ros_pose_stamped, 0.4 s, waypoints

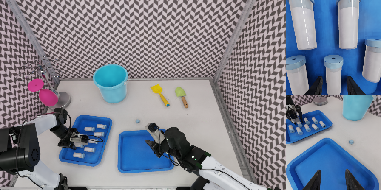R 208 -86 161, 55 65 -52, 77 -64 0, 41. L 242 315 16, -6 -20 -98, -99 15 3, 42. Camera -124 -63 881, 64 1 -77, 0 -100 -1
right_pose: {position: {x: 0.2085, y: -0.0859, z: 0.1607}, orientation: {x: -0.790, y: -0.368, z: -0.445, w: 0.207}}
right_gripper: {position: 0.0413}
left_pose: {position: {x: 0.2422, y: 0.3147, z: 0.0164}, orientation: {x: 0.651, y: -0.752, z: 0.054, w: 0.088}}
left_gripper: {position: 0.0416}

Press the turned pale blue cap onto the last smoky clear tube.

right_pose: {position: {x: 0.2075, y: -0.0864, z: 0.1653}, orientation: {x: -0.791, y: -0.363, z: -0.446, w: 0.207}}
right_gripper: {position: 0.0399}
left_pose: {position: {x: 0.2322, y: 0.3146, z: 0.0414}, orientation: {x: 0.651, y: -0.752, z: 0.054, w: 0.088}}
left_gripper: {position: 0.0424}
